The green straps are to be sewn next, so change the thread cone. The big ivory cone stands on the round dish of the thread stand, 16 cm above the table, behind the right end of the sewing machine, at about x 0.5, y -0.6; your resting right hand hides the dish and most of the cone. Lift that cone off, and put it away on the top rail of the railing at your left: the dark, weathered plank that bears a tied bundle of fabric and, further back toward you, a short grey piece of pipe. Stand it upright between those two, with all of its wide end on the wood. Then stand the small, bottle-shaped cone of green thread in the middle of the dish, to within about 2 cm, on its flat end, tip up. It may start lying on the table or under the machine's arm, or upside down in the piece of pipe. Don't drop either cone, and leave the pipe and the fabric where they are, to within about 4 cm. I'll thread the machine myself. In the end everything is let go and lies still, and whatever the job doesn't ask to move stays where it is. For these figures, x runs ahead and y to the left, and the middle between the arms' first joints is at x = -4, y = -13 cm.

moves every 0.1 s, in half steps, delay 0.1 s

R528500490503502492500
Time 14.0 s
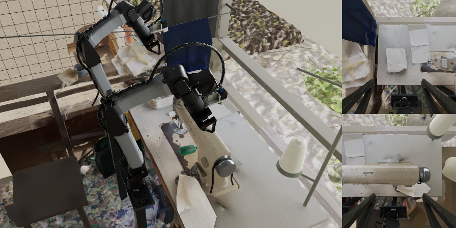C542 R532699463542589516537499407093 L480697590546586520539500408093

R559502480503506483500
R579502476505506478500
R591502477508506474500
R599498480509504472500
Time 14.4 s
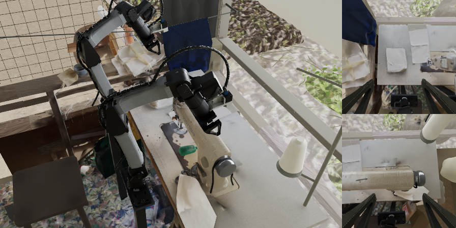C542 R539699459548586515533498406093 L480697590546586520539500408093

R601494481510504467500
R578492489508500473500
R578492489508500473500
R585488484507502471500
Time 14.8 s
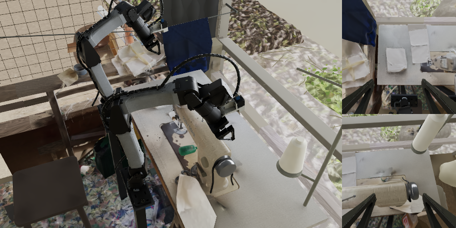C542 R551701455559580516528498404093 L480697590546586520539500408093

R598492479509504470500
R577494486507502475500
R577492486508502474500
R582488483509502470500
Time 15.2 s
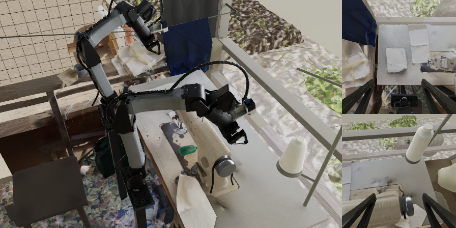C542 R562701452567572516525498403093 L480697590546586520539500408093

R597488477510506467500
R576492484508504474500
R579490485508504474500
R581484481509506472500
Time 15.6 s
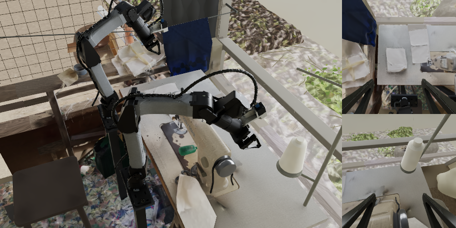C542 R573702449575564515522497403093 L480697590546586520539500408093

R589484478510508469500
R574490480510506474500
R563488485509504476500
R555484486507504477500
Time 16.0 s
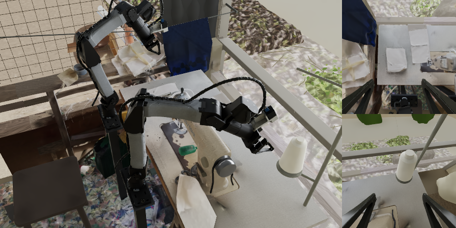C542 R584702445582556514518498402093 L480697590546586520539500408093

R552484488506504480500
R546488490507502482500
R540490491506502484500
R534488492505502487500
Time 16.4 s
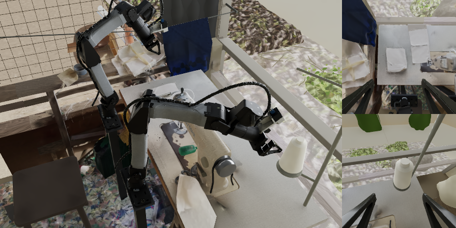C542 R591702444586549514516499401093 L480697590546586520539500408093

R530490493505502487500
R529490491506502489500
R529490491506502489500
R527492492504502489500
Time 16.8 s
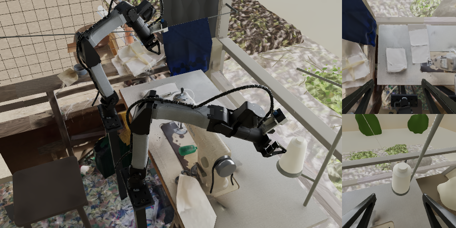C542 R594702443588546513515499401093 L480697590546586520539500408093

R520490496505500491500
R514488498503500492500
R512486497503500492500
R510488498504500494500
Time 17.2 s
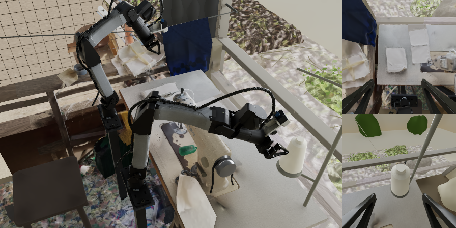C542 R596702442589544513515499401093 L480697590546586520539500408093

R510490498504500494500
R508492499
R506494499
R503496501
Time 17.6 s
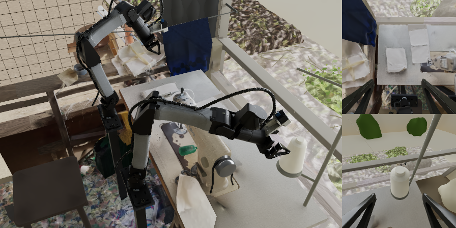C542 R597701442590543513514501401093 L480697590546586520539500408093

R503496501
R500496500
hold
hold
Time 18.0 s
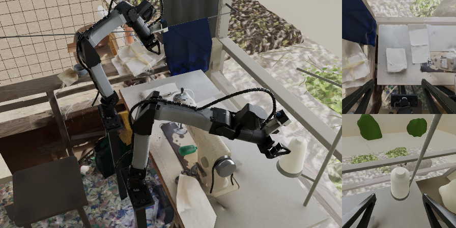C542 R597701442590542514515501401093 L480697590546586520539500408093

R528506503
R557514505
R569520507
R571530508
R569530513
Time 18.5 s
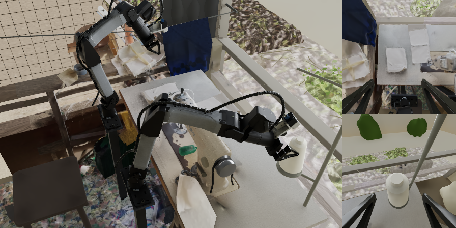C542 R605704441590542514514501401093 L480697590546586520539500408093

R566518516
R541508514497500497492
R517500510497502499492
R503492507497502499484
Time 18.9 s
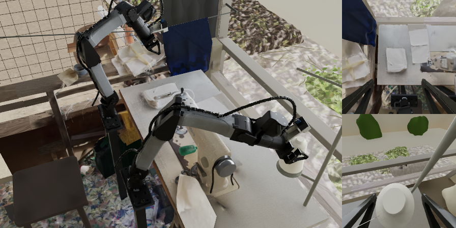C542 R614709442589543514515502401088 L480697590546586520539500408093

R502488505497502497484
R501492508497502499484
R501494508497502499484
R502494504497502499484
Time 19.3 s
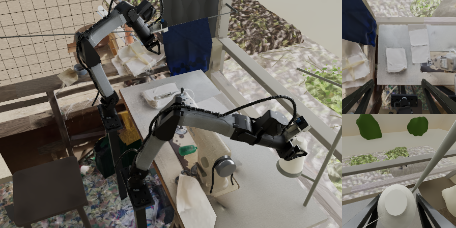C542 R615708443589542514515501401065 L480697590546586520539500408093

R501496497499502498484
R499496498499502498492
R499496498499500498492
R495466504499498498492
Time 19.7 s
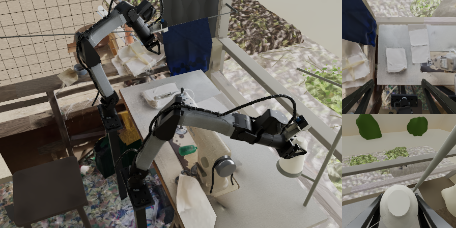C542 R615708444590542514515501401061 L480697590546586520539500408093

R490438511499494498490
R486420517499492498490
R472422541499482494490
R456442563500472496490
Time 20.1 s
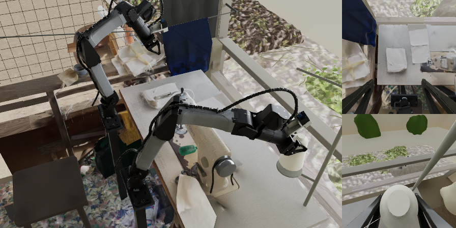C542 R614703443589544513514501401061 L480697590546586520539500408093

R439460584501464497490
R442454572501468493490
R435438575501466488490
R435428575502464484490
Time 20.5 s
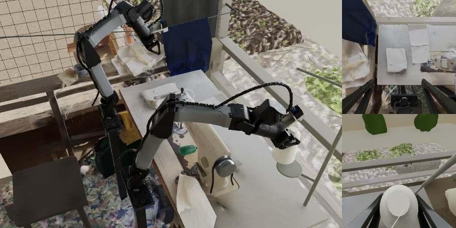C542 R609704452585548523524503403061 L480697590546586520539500408093

R425432583501460487490
R439440571501466487490
R437446574501464488490
R433452576501464488490
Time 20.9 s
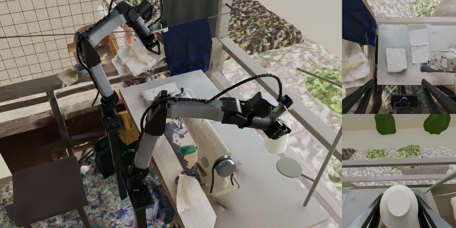C542 R602699461582546534537502407061 L480697590546586520539500408093

R423454582502460490490
R434454569503466488490
R433448571503464488490 L506500493499508494500
R429448573503464488490 L509498485498514486500
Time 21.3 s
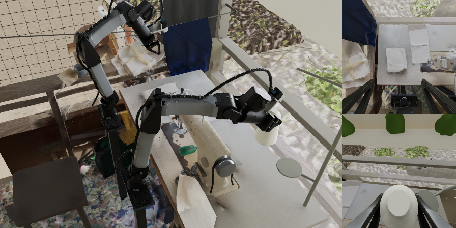C542 R595698471576547544549503413061 L480697590546586519539499408093

R423450582504460489490 L514496478499520478500
R432456569504466489490 L513488481501518478500
R430456568504464489490 L518480481503522472500
R425458568504464489490 L522480481502526471500
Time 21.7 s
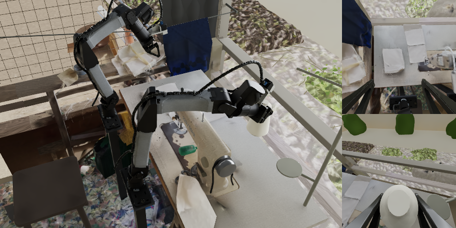C542 R588695480570546554560503420061 L480699588552584514534495406093

R419458578505460491490 L525484478501528469500
R428460565505466491490 L522482481502524475500
R427458567505464491490 L523478479503526472500
R423458567505464491490 L525476478504526470500
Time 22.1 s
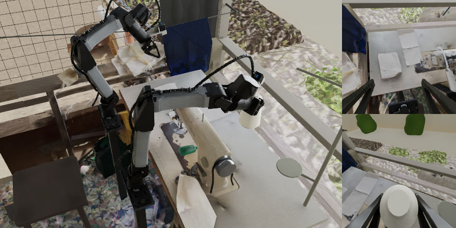C542 R581693490563546563570503429061 L482699585560579508525491404093

R416458577505460491490 L524480474503528468500
R425456564507464490490 L521478478503524472500
R425452562507464490490 L523476477504526470500
R422450561507464490490 L524476476504528470500
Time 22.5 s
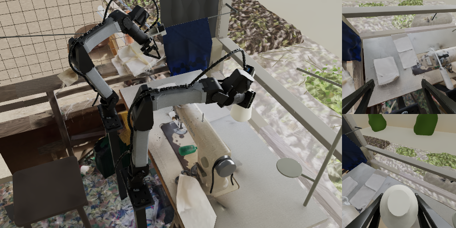C542 R573693500553546571579503439061 L484699583568573501514488402093

R413448571507460490490 L523480472502530466500
R424442560509464490490 L519476478503524472500
R423436558510464487490 L520474476504526470500
R421438559510462487490 L522472475503528468500
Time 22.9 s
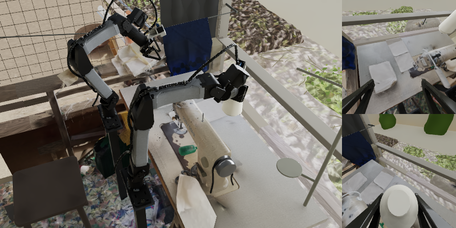C542 R566693509542548577586504450061 L486699580575566493504485401093

R412442568510458489490 L520476471502530466500
R422446556511464491490 L516476477504524470500
R421450555511464491490 L517474475506526469500
R421452555509462491490 L518472472505526467500
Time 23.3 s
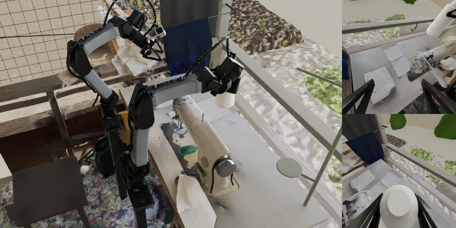C542 R558690518532547583593503463061 L488699577580558485493484402093

R412450563509458491490 L517474470504530465500
R424452551512464492490 L514474476504524470500
R427466552509462496490 L514472476504526470500
R425478553508462499490 L515472474505526467500
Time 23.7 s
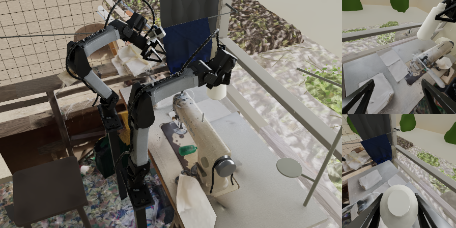C542 R549686527521545587597501476061 L491699574584549476482484403093

R416478563508456499490 L515474469504530465500
R428480550509464500490 L511476475504524470500
R427482548509462500490 L511470475504524470500
R425482548507462501490 L510470474506524469500
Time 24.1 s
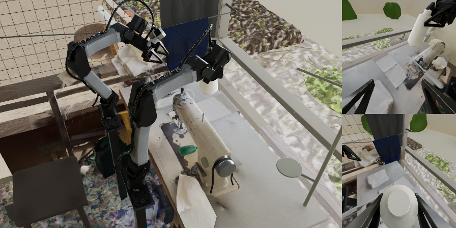C542 R540686535508545589600501490061 L493699572586540468471485405093

R414480558509456500490 L511474471505526467500
R428480545509462500490 L507476475505522472500
R426484540508462503490 L507474477506522473500
R426484540508462503490 L507472475506522473500
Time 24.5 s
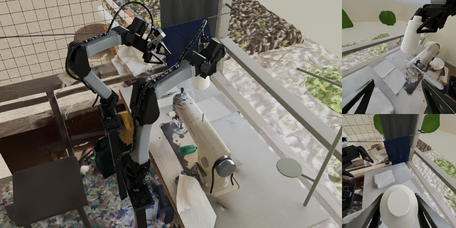C542 R531685543495545589600501505061 L494698570586532461463487408093

R419484545508460503490 L506476473504522474500
R423484539508462503490 L505482476503520477500
R431484531508466503490 L502480479502518479500
R442482521508470503490 L503478481503516481500
